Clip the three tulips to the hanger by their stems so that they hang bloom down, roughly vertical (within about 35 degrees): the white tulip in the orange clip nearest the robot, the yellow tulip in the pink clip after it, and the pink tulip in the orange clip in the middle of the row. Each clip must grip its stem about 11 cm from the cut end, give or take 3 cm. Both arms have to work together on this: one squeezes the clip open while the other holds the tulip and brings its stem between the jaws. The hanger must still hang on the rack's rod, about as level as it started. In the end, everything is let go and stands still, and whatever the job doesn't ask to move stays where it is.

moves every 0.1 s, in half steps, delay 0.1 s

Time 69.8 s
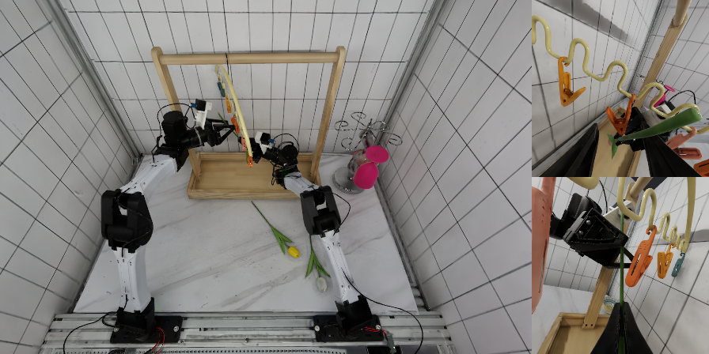C550 R477653427409466524536466587004 L471637428586502551550473417055

R503516511 L516492512
R503516511 L514492511
R503516511 L514492511
R504516512 L514492511
R504516512 L511492509
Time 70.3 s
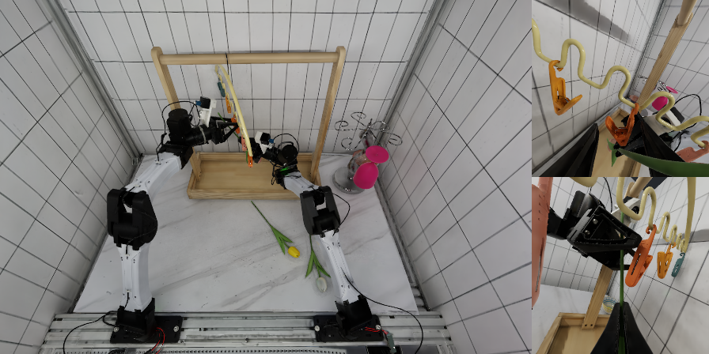C550 R476653427409465524536466587004 L475637430586502552550473418055

R503516511 L509492508
R504514509 L506492506
R504514509 L504492505
R504514509 L503492502
R504514509 L503492502
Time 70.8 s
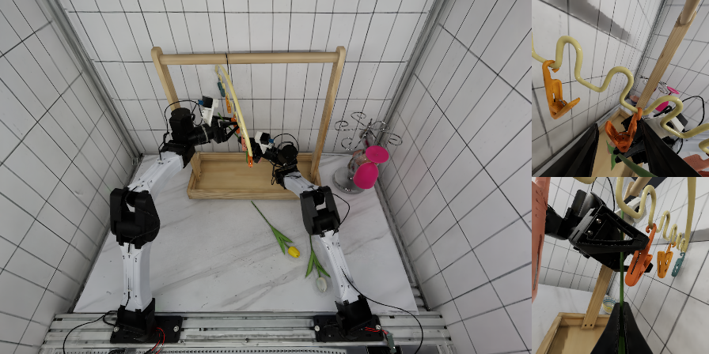C550 R476653428409466524536466587004 L476637431586502552550473418055

R504514509 L502490501
R504514509 L502490501
R504512509 L502490501
R503510507 L502490501
R501504503 L502490501
L502492501
L502496501
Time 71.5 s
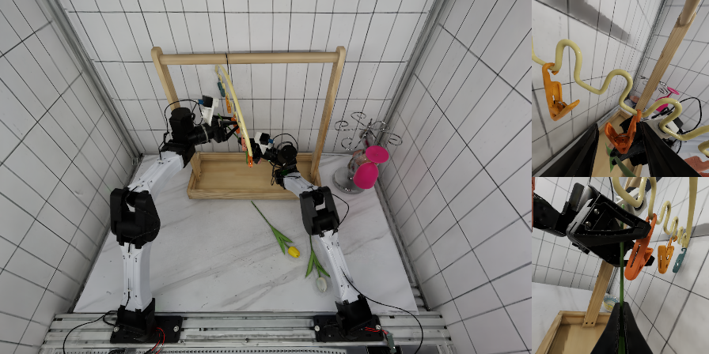C550 R476655429409467525536467587004 L476636431585502552550473418055

hold
hold
hold
hold
hold
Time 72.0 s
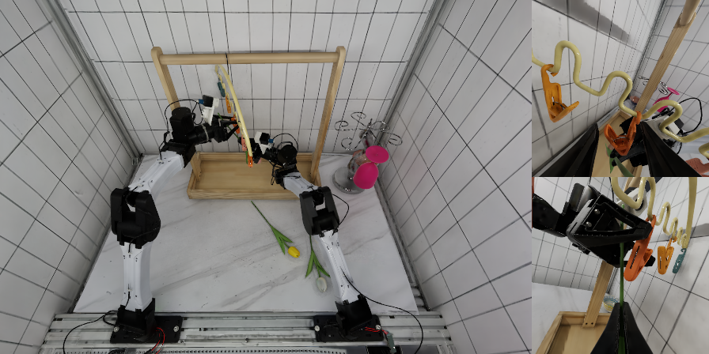C550 R476655429409466525536467587004 L476636431585502552551473418055

hold
L502498497511500505486
L504500493521500511486
L506500490532500517479
L506502487538500522486
L503502488529500518477
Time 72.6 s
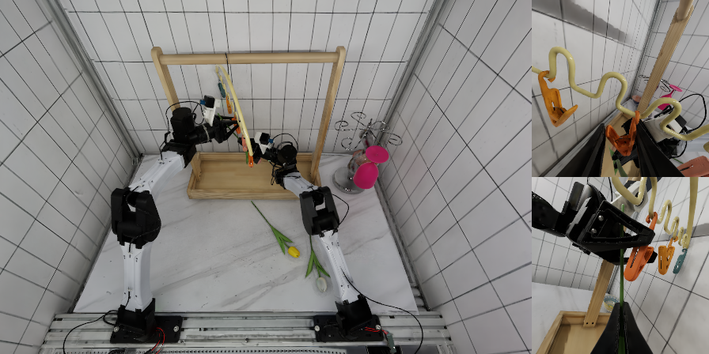C550 R476655428409467525536467588004 L477636431586501552551483416034

L496506491514498511483
L494508491505498508490
L494508491501500506494
L495508490500500504494
L495508490500500504494
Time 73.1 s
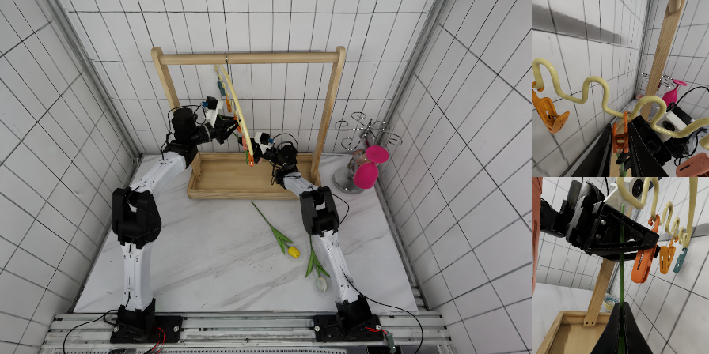C550 R476655428409467525536467588004 L478635431585500552552493415020

L495508490500500504504
L495508490
L495508490
L495508490
L495508490
L496508491
L497508493
L499508497
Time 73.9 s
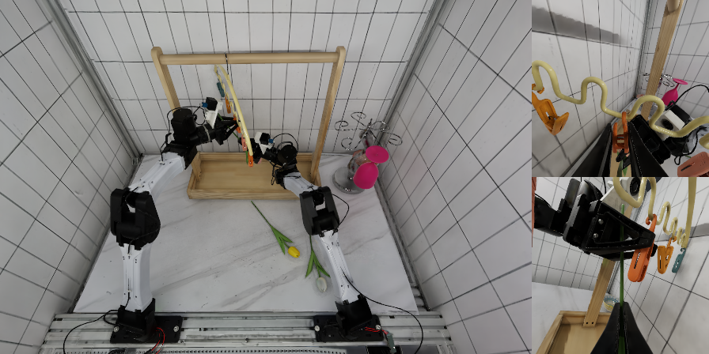C550 R476655428409467525536467588004 L478635430585500553552495415019

L499508497
L501508498
L500508500
L500508500
L500508500
L500508500
L500508500
L501508498
L501508498
L501508498
L500508500
L500508500
L501508498
L501508498
L501508498
L500508500
L501508498
R506500501 L501506498
R511502505 L501508498
R511502505 L500506500
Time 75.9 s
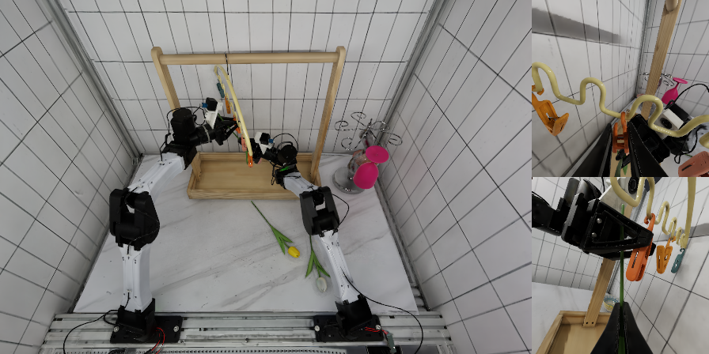C550 R476655429409467525536467588004 L478635430585501553552496415019

R515502507501502498498 L502508501
R515502507 L502508501
R511502505 L502508501
R510502504 L500508500
R508502503 L500508500
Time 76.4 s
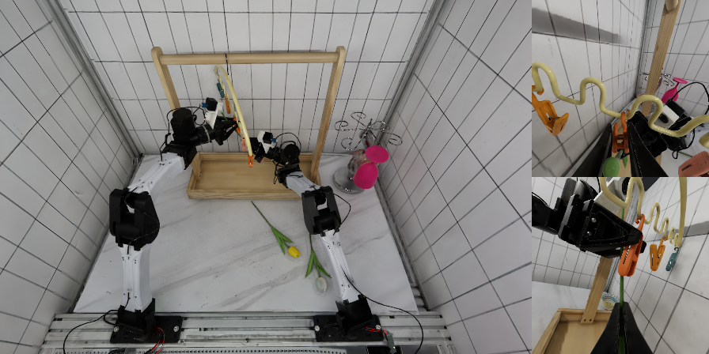C550 R479655430409467526537467587004 L478635430585501553552496415019

R505502503 L500508500
R502502501 L502506501
R502504501 L502506501
R500504500 L502508501
R500504500 L500506500
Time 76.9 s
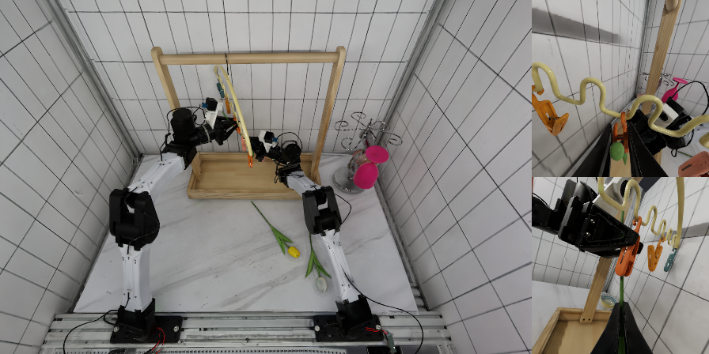C550 R480655430409467525537466587004 L478635430585501553552496415019

R500504500 L500506500
R500504500 L502506501
R500504500 L502508501
R500504500 L502506501
R500504500 L500508500
R500504500 L502506501
R500504500 L502506501
L502506501
R500504500 L500506500
L500506500
R500504500 L502506501
L502506501
L502506501
R502504501 L502506501
L500506500
L500506500
L500506500
L502506501
L502506501
L502506501
L500506500
L500506500
L500506500
L502506501
L502506501497500501532
L500506500497500501532
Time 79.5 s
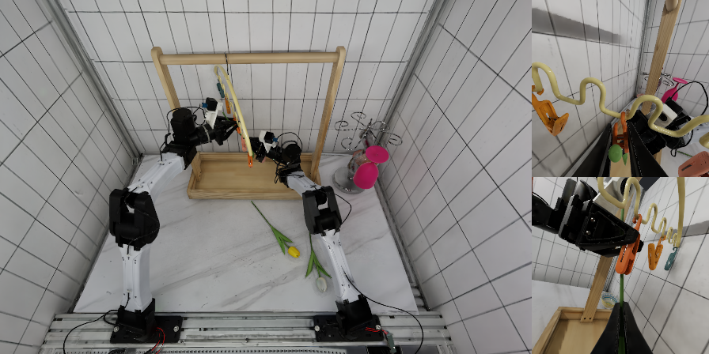C550 R480655430409467525536467587004 L477636430585502553553495415025

L500500500501502498519
L499484502509502496500
L502474501514500497500
L502472501515500495500
L497472508515500495505
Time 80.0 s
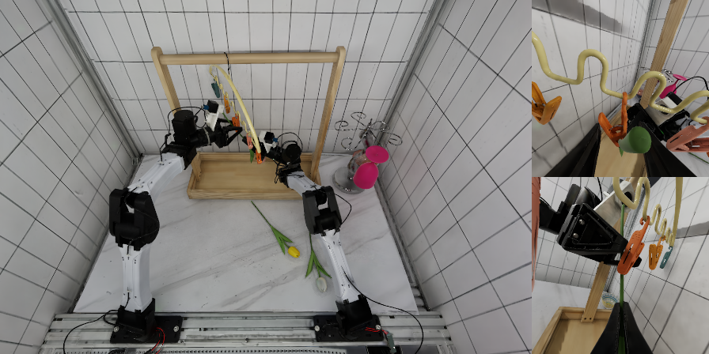C550 R480655430409467525536467587004 L477640429585507552552490415049

L493470515517500496505
L495468516517500496500
L496466514518500494500
L495464511519498496500
L494460510519498496500
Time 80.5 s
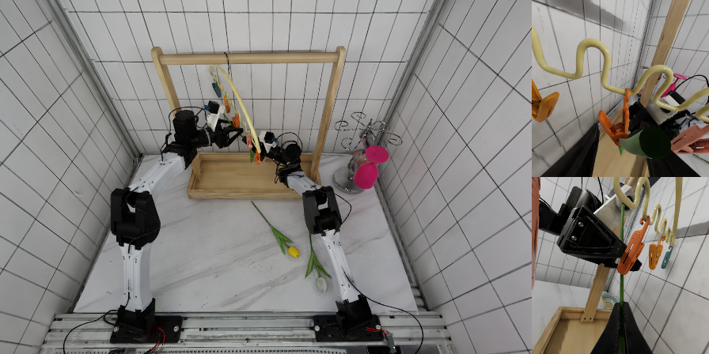C550 R480655430409467525536467587004 L478641430586508551552488415053

L494460510519498496500
L494460510519498496500
L494458510520498494500
L494458510520498494500
L495458508520498494500
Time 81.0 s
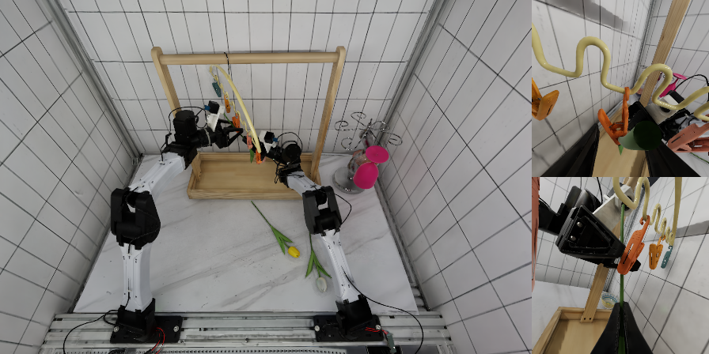C550 R480655430409467526536467587004 L478641430586508551552488415053

L495460508520498494500
L495460508519498496500
L495460508519498496500
L495462508519498496500
L494462510519498496500
L495462508519498496500
L495462508519498496500
L495462508519498496500
L495462508519498496500
L495462508519498496500
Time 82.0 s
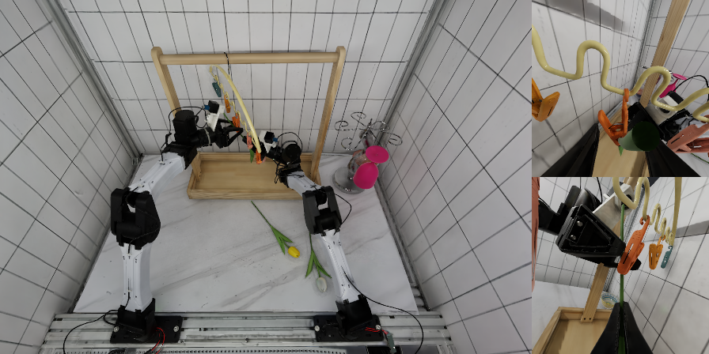C550 R480655430409467526536467587004 L478641430586508551552488415053

L495464508518498494500
L495474508514498497500
L496484507511500497500
L497490505506500499500
L498494503
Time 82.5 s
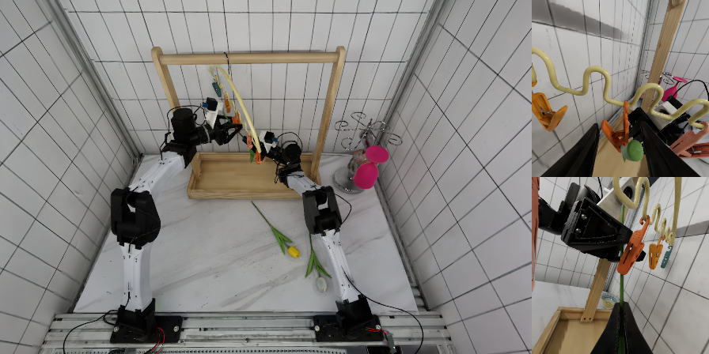C550 R480655430409467526536467587004 L477637431585503552552493415053

L499492502
L500494500
L500494500
L500494500
L500496500
R498500499500502500538 L500496500
R498500499500502500538 L500496500
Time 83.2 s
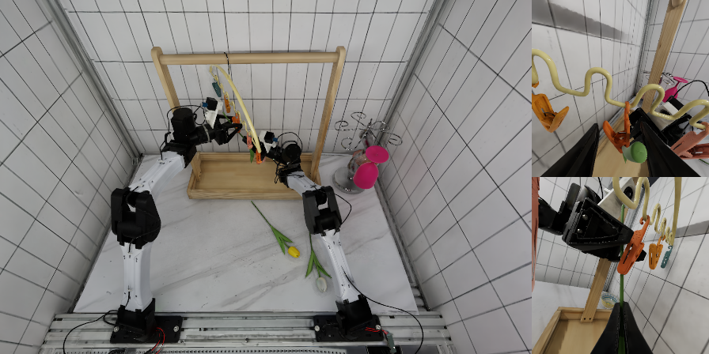C550 R480656431409467526537467587009 L477637431585503552552493415054

R500498500500502500525 L500494500
R503486499 L500494500
R503484499 L500494500
R501484498 L500496500
R501484498 L500496500
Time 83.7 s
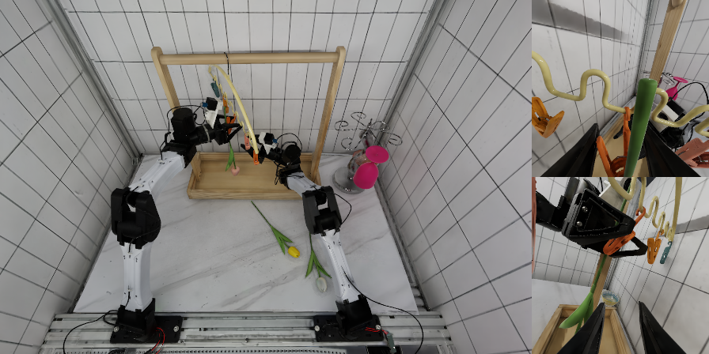C550 R480658431409468526536468587040 L477637431585503552552493415054

R529484492503504502500 L478496486
R557484484502506501500 L455496474
R567476476495508497500 L432498458504502500500
R572440467496510495500 L421476441510504499500
R551406463507506497500 L438448438517506499500
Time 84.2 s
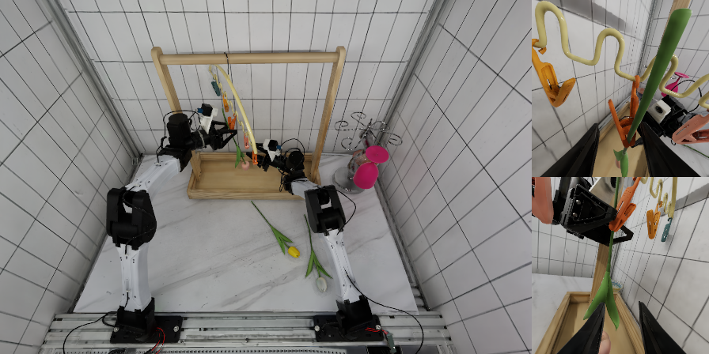C550 R487669430409476533539478589040 L470644430585506552553489416054

R531414454500504493500 L467440432529518502500
R522446450485504486500 L492450429535528505500
R518486441471508479500 L508474423534538509500
R520498442467510477500 L510488419533542511500
R519502439467514477500 L511490415536544511500
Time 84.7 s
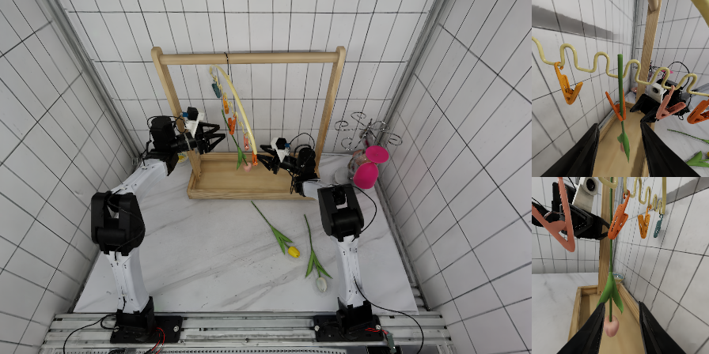C550 R494666422409489541542488590040 L464640421590502543543500410054

R521508440465516476500 L511490410537544509500
R519518436464518475500 L512488413535542508500
R515522431465518473500 L510484416534538507500
R512528427466520472500 L506480426530532505500
R513530426468520473500 L504484434524526503500
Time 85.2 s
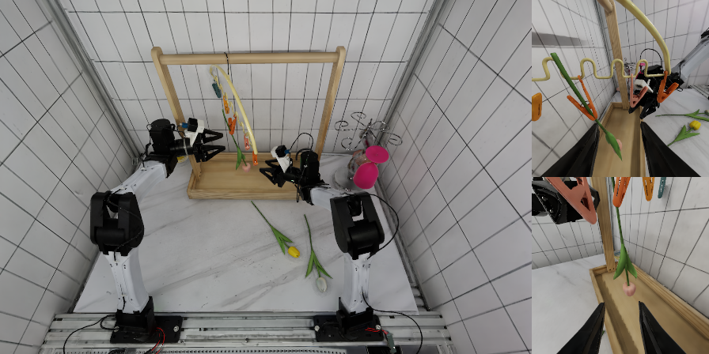C550 R499674409415517549551505586040 L466642410598501520519518404054

R510512450479516480500 L500486451515518502500
R515512450482516479500 L501488461508512503500
R515516446479518477500 L500488467504508500500
R512506451486514482500 L498486473502506501500
R509504447487514480500 L499484476
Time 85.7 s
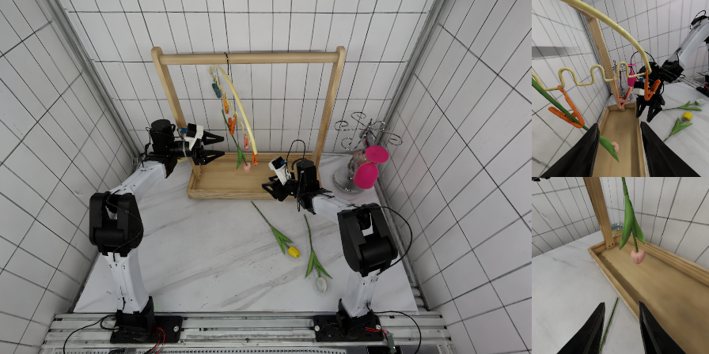C550 R502684398425541553562513577040 L467642405599501510510526404054

R513510445484516476500 L498482477
R511506452488514481500 L498480477
R511510448485516479500 L498480480
R513516445484518476500 L498480480
R510506454488516481500 L498478480
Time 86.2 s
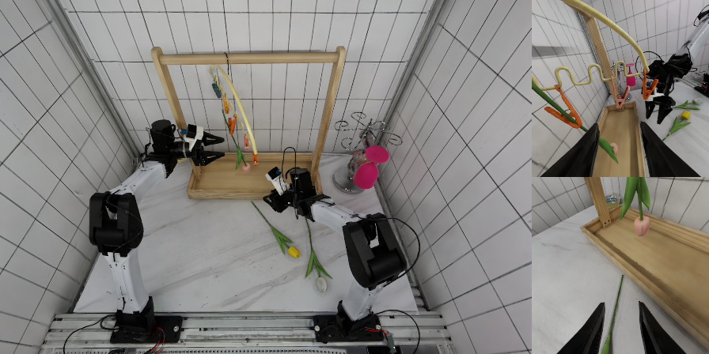C550 R503691387438559552570513570040 L467643405600501509509526404054

R511506452488516478500 L498478480
R513506456488518478500 L498478480
R511506455489516479500 L498478480
R509504459490514482500 L498478480
R509498466493514484500 L497482482
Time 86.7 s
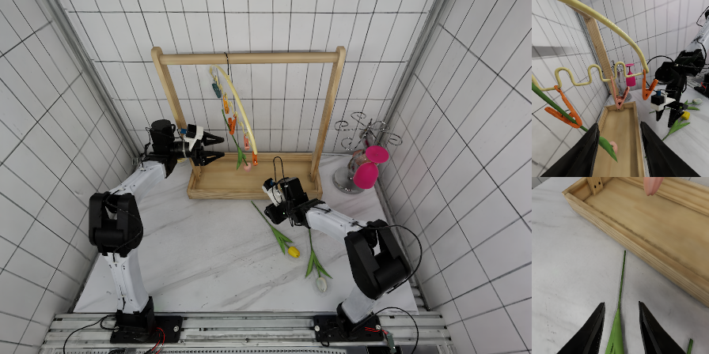C550 R505698377454575548577507563040 L467642404600501509509526404054

R510494473496514488500 L498490487
R505488477498512492500 L499502494
R503480488502508497500 L500512500
R501478491502506497500 L499514502
R499478490504506498500 L499514502
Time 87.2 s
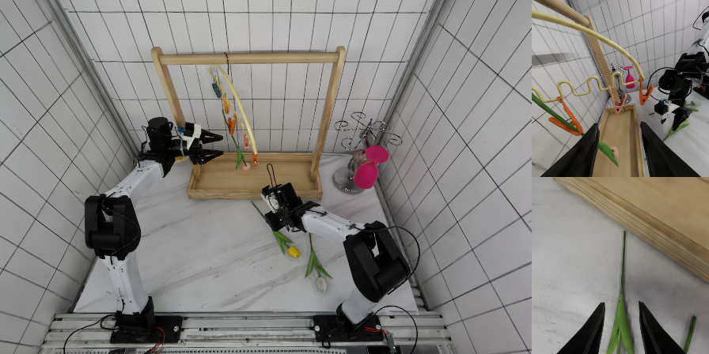C550 R507702372465582544581503559040 L466639402600501509508528404054

R496478488503506499500 L499514502
R495476490503506499500 L499514502
R495474492504504500500 L499514502
R494474494504504500500 L499512502
R493470500507504504500 L499508502
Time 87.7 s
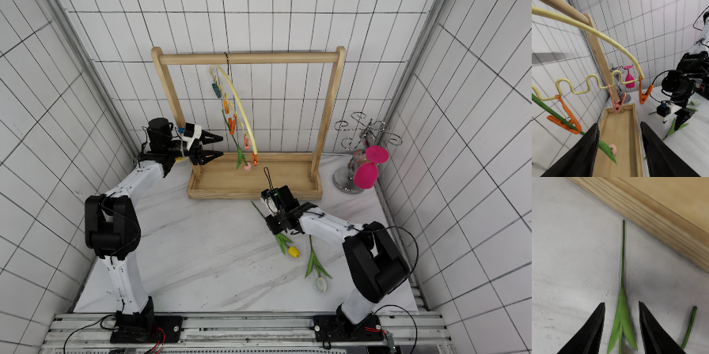C550 R508704369471586543582500557040 L466639402600501509508527404054

R492468502506502506500 L501504503
R491466506507502507500 L502504501
R490466505507502507500
R489464507509502508500
R488464509509502508500
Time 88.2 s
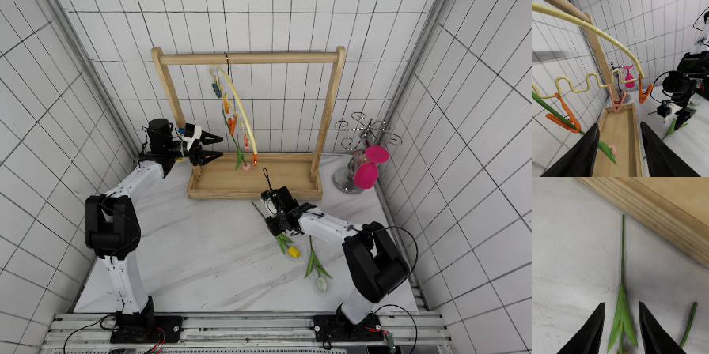C550 R508705368473587542583499556040 L466640402600501509508527404054

R488464509508500510500
R486464508508500510500
R486464508508500510500
R486464508508500510500
R486464508508500510500
R486464508508500510500
R488466509509500508500
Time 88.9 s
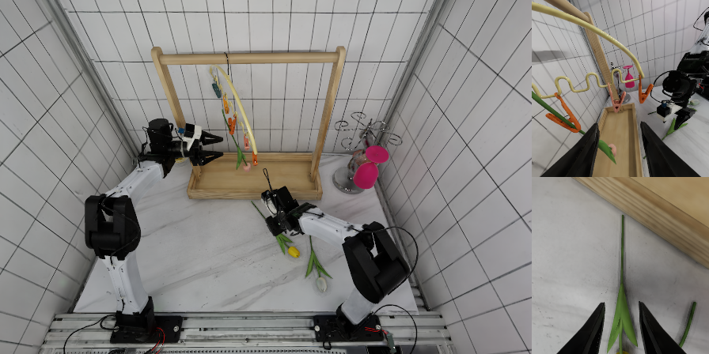C550 R508705368473586542583499556040 L466640402600501509508527404054

R489472507507500507500
R490482508506500506500
R491486506
R491488506
R493488507
R493488507
R493488507
R493488507
R493488507
R493488507
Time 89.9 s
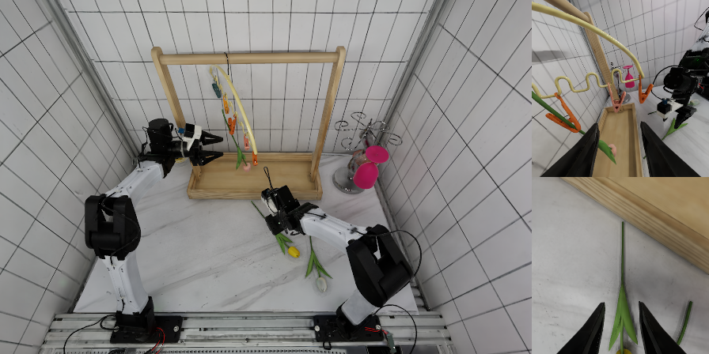C550 R508702368471585544583500555040 L466640402600501509508527404054

R494490506
R495494504
R495494504
R495496504
R487516520502500501492
R478536536502500501492
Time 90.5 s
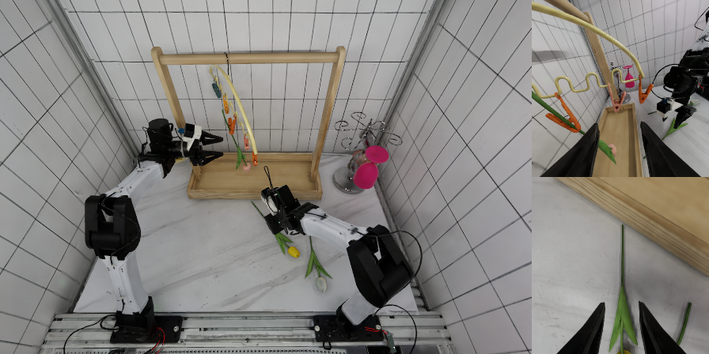C550 R507701369470584546583500555039 L466640402600501509508527404054

R476562542500500500495
R481580535
R487578525
R491556518
R497552512
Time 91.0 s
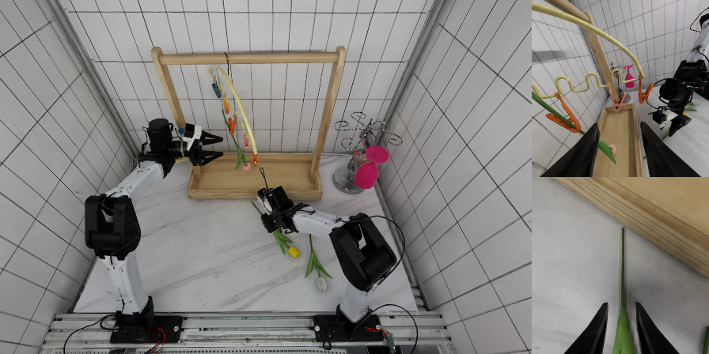C550 R503709375470583546583500555033 L466640402600501509508527404054

R501554506
R506560499495500497500
R509564494493500496500
R510556492492500495500
R509552494493500496500
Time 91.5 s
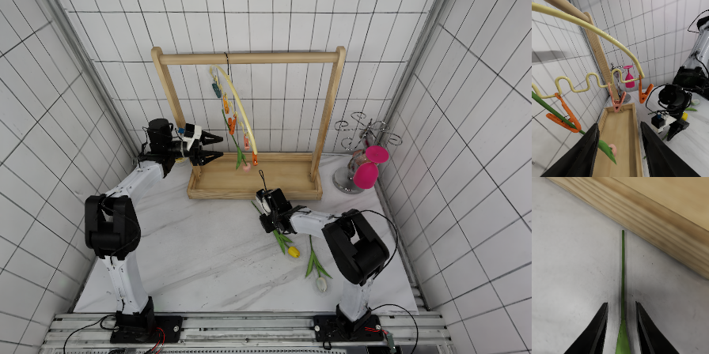C550 R502713377468582548583499555033 L466640402600501509508527404054

R510552492493500496500
R511554490493500496500
R512556489492500495500
R512554489492500495500
R512548489492500495500
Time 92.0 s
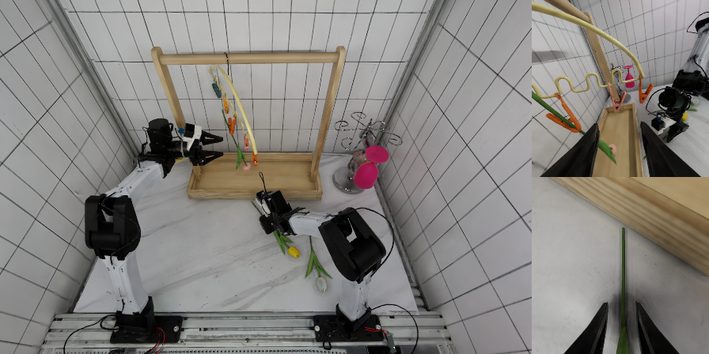C550 R501716378468581549583499555033 L466640402600501509508527404054

R513544487492500495500
R513542487492500495468
R513542487490500494468
R513542487490500494488
R514542485490500494500
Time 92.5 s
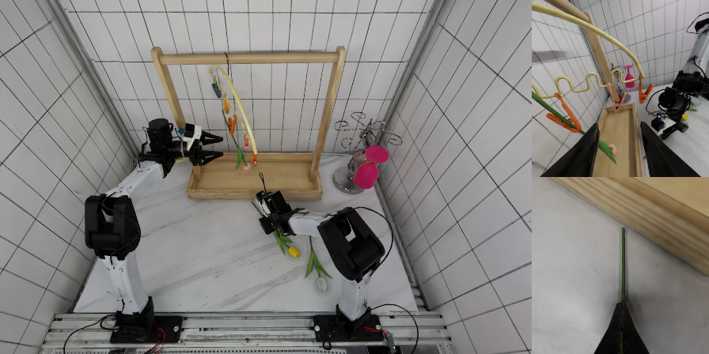C550 R501716378468581549583499555000 L466640402600501509508527404054

R514542485490500494500
R513542487490500494500
R513542487490500494500
R513542487490500494500
R513542487490500494500
R513542487490500494500
R514540485490500494500
R514538481488500493500
R515538476488500493500
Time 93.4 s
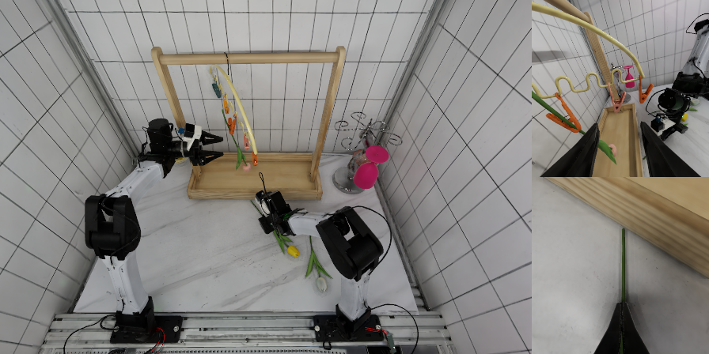C550 R501717379467580550583499555000 L466640402600501509508527404054

R515538476486500492500
R517538477486500492500
R517520477486500492500
R515500479486500492500
R517468477486500492500
R516438475488500493500
R521420471492500495540
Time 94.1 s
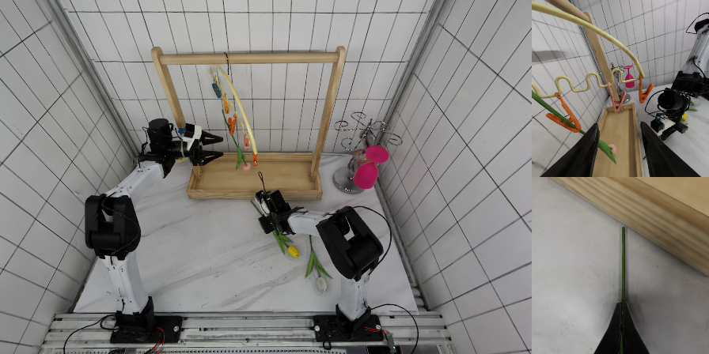C550 R501717378469582547583500555000 L466640402600501509508527404054

R518402476498500499540
R515408479503500502525
R515424479
R512446484
R509458489
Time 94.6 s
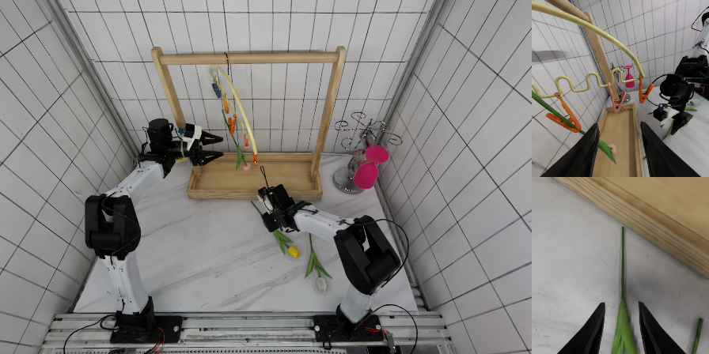C550 R505706373471585545583500555040 L466640402600501509508527404054

R504466493
R501468498
R501466503507500504500
R500464504507500504500
R500464504507500504500
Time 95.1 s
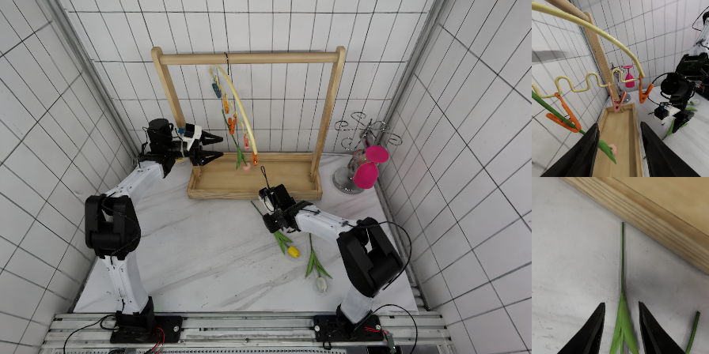C550 R506705371472586543583500555040 L466640402600501509508527404054

R498464503507500504500
R497464505508500505500
R497462505508500505500
R499462506508500505500
R499462506508500505500
R499462506508500505500
R497462505508500505500
R497462505508500505500
R497468505507500504500
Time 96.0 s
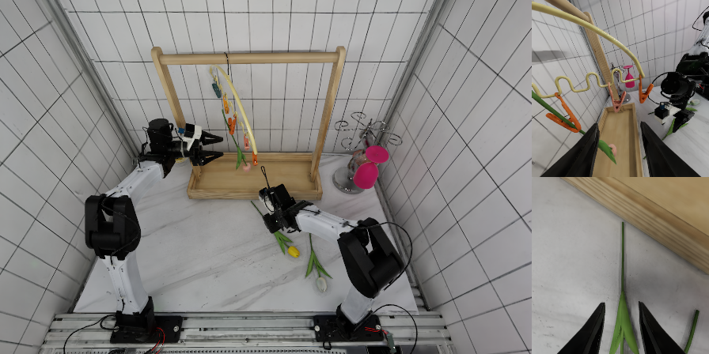C550 R506704371471586543583500555040 L466640402600501509508527404054

R499476506505500503500
R500478504
R497478505
R497478505
R497478505
R497478505
R499478506
R497478505
R497480505
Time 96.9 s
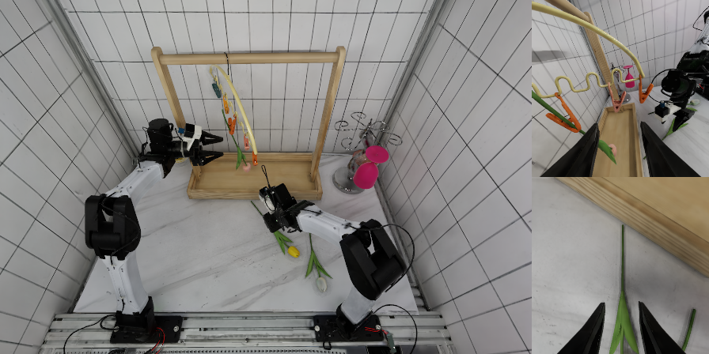C550 R506703371471585544583500555040 L466640402600501509508527404054

R497484505
R499486506
R497486505
R491510518503500502492
R484532530503500502492
R482556533
R485574531
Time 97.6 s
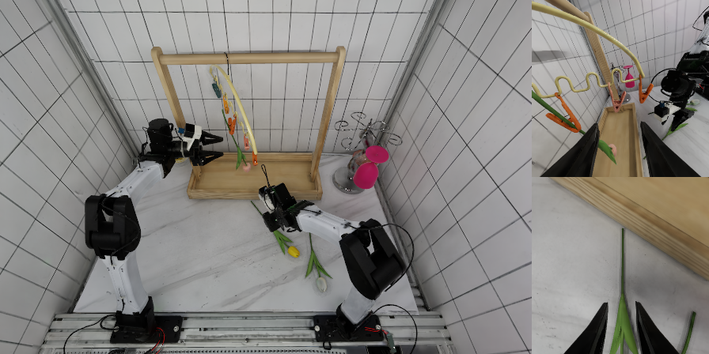C550 R505704372470584545583500555033 L466640402600501509508527404054

R489568526
R494552517
R497548512
R500546507
R502548504
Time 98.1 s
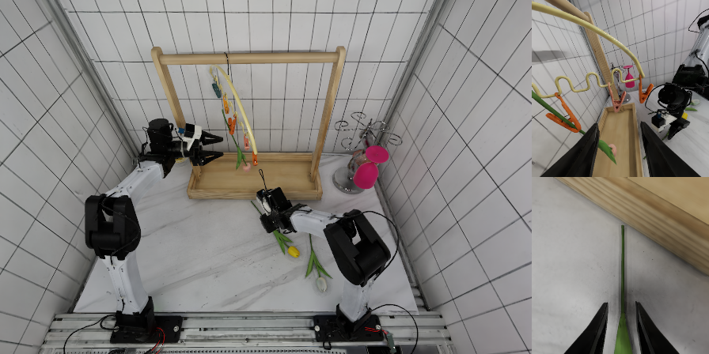C550 R503713376470584546583500555033 L466640402600501509508527404054

R503548502
R502538501
R503536499
R504538498
R507542497
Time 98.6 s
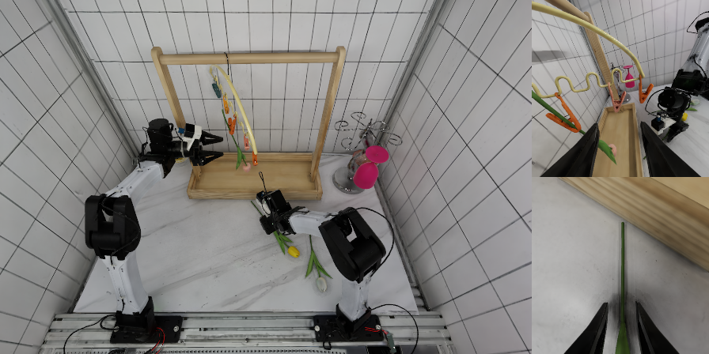C550 R502716377469583547583500555033 L466640402600501509508527404054

R505544496
R507540497
R507534497
R508532495
R507532493495500497468
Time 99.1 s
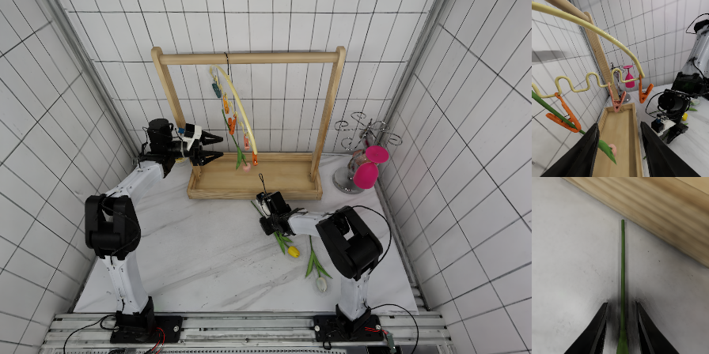C550 R502718377469582547583500555033 L466640402600501509508527404054

R510532492495500497468
R510532492496500495488
R510532492496500495500
R511532493496500495500
R511532493496500495500
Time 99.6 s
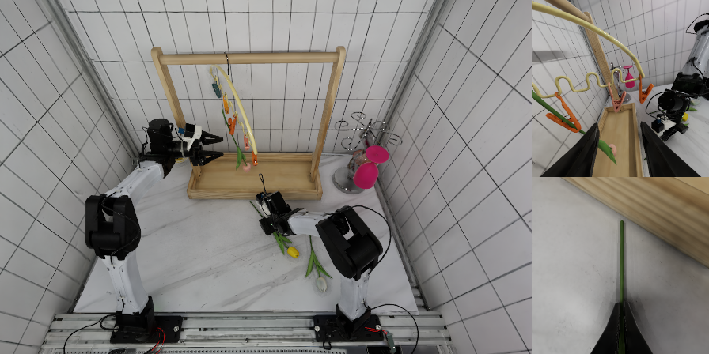C550 R501718377468582547583501556004 L466640402600501509508527404054

R511532493496500495498
R511532493496500495498
R511532493496500495498
R511530493496500495498
R511530493496500495498
R511530493496500495498
R511530493496500495498
R511530493496500495498
R512500491496500495498 L516500501500492500500
R512470491496500495498 L532502501500486500500
R512466491496500495498 L531498500500486500500
R510438495502494497498 L533482497504486498500
R506414501510490499498 L525466497508486498500
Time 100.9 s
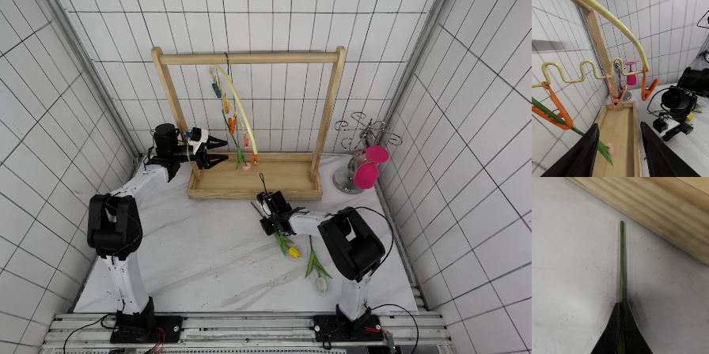C550 R503717376469584545583500556004 L470645403599502513512523404054

R504416505513488501498 L518462494508486498500
R505414510523480505498 L507456493510490499500
R510420514530474505498 L500454488511494497500
R521422523536468506498 L498454487511496497500
R524422529542462508498 L497458486509498496500
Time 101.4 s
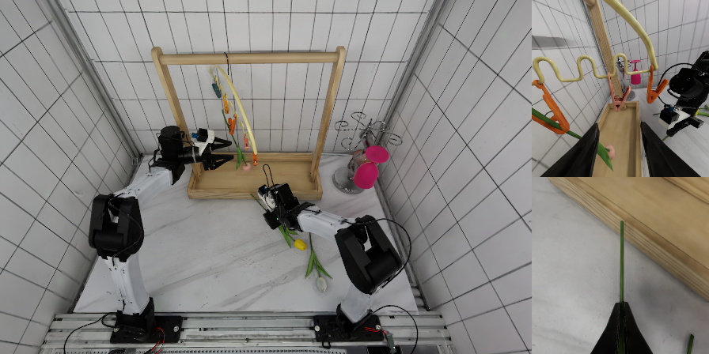C550 R505703378464578551578495563004 L473646405598503519518523404054

R525420544544458509498 L497458486508498498500
R522418551546456512498 L498458485508500498500
R520416555548454511498 L498458485508500498500
R517412556549452512498 L498458485508500498500
R500426538539462510498 L498458485508500498500
